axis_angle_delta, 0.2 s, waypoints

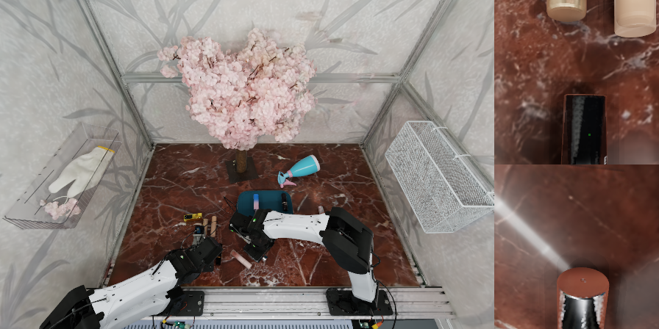R 161 17 27, -2 -2 -100, 74 -67 0, 36. L 150 228 21, 47 3 -88, 2 -100 -2, 39. Camera -117 60 889, 63 0 -77, 0 -100 0

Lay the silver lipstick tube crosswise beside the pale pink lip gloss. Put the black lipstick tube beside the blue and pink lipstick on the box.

right position: -0.1 0.0 -1.2; rotation: 0.97 0.24 0.02 0.6; gripper: 3.6
left position: 0.8 -0.8 -0.6; rotation: -0.87 -0.10 -0.48 2.8; gripper: 4.0
